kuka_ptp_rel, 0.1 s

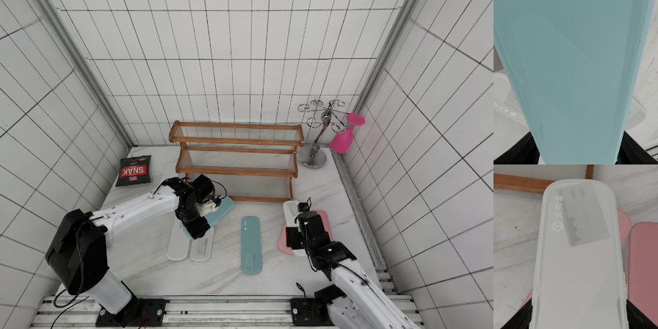R joints 20 50 24 -28 9 12, 235 -252 67, 61 4 -79, 6 -100 0, 72. L joints -36 99 73 -64 -1 13, 249 129 74, -1 3 -100, -75 -66 -1, 73. Camera -56 -59 791, 65 0 -76, -1 -100 0

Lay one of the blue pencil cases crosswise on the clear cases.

R: GRIP(31.1)
L: PTP_REL {A1 2.28, A2 0.15, A3 0.33, A4 -0.19, A5 0.12, A6 6.28}
L: GRIP(33.0)
